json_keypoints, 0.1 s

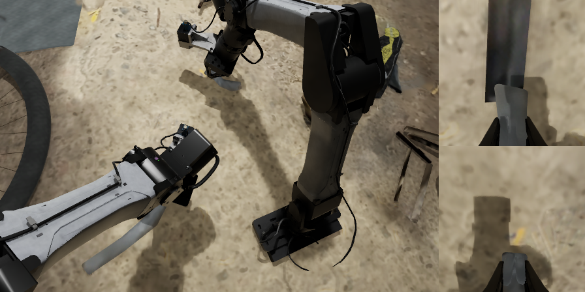R 410 -277 33, 13 15 -98, 72 -70 -1, 23. L 177 -80 27, 22 -19 -96, -65 -76 0, 28. Camera 2 4 715, 29 -29 -91, -39 -90 16
{"right": {"points": [393.7, -294.9, 150.8, 394.4, -262.1, 33.4, 425.3, -292.0, 33.1]}, "left": {"points": [151.1, -57.4, 141.6, 161.7, -98.4, 26.8, 193.0, -62.2, 26.7]}}

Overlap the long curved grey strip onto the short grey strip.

{"right": {"points": [393.6, -294.8, 150.8, 396.1, -263.8, 33.3, 423.5, -290.3, 33.1]}, "left": {"points": [153.6, -57.5, 145.6, 167.5, -93.4, 30.5, 191.3, -65.4, 30.5]}}
